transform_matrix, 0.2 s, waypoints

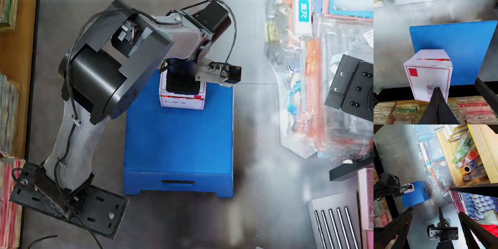R 277 -175 783, 46 0 -89, -1 -100 0, 92. L 316 120 395, -2 2 -100, -96 -26 2, 0. Camera -9 0 1459, 22 7 -97, 34 -94 1
right matrix: 0.890 -0.006 0.455 0.277 -0.006 -1.000 -0.002 -0.175 0.455 -0.001 -0.890 0.783; gripper: 0.092
left matrix: 0.262 -0.965 -0.021 0.316 -0.965 -0.263 0.015 0.120 -0.020 0.016 -1.000 0.395; gripper: 0.000

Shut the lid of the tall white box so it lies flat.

right matrix: 0.890 -0.006 0.456 0.277 -0.006 -1.000 -0.002 -0.175 0.456 -0.001 -0.890 0.783
left matrix: 0.279 -0.960 0.006 0.313 -0.960 -0.279 0.005 0.112 -0.003 -0.007 -1.000 0.379
